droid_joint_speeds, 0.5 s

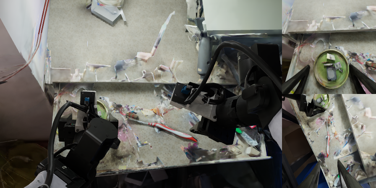R joints -2 90 71 -64 -21 -70, 300 -178 128, 12 36 -92, 94 -34 -2, 39. L joints -37 99 34 16 -25 -24, 340 61 19, 75 -3 -66, -5 -100 -1, 91. Camera 147 3 718, 34 -10 -93, -3 -100 9

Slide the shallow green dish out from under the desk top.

[0.00, 0.00, 0.00, 0.00, 0.00, 0.00, 0.58, -0.26, -0.69, 0.06, -0.88, -0.17, -0.22, 0.00]
